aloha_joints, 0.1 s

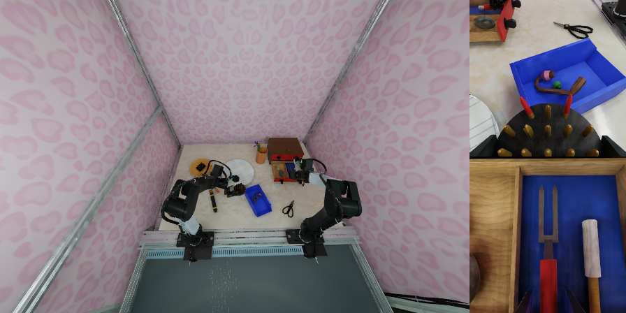R joints -8 92 47 -8 -4 -5, 386 -347 54, 58 -1 -81, -3 -100 -1, 26. L joints -21 95 46 -11 60 57, 256 52 104, -7 -89 -45, -100 8 0, 76. Camera -134 87 887, 64 -1 -77, -2 -100 -1
[-0.365, 1.656, 0.803, -0.195, 1.044, 0.992, 0.81, -0.142, 1.614, 0.812, -0.136, -0.076, -0.085, 0.27]

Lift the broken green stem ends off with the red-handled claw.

[-0.365, 1.656, 0.803, -0.195, 1.044, 0.992, 0.69, -0.180, 1.598, 0.974, -0.396, -0.090, -0.142, 0.29]
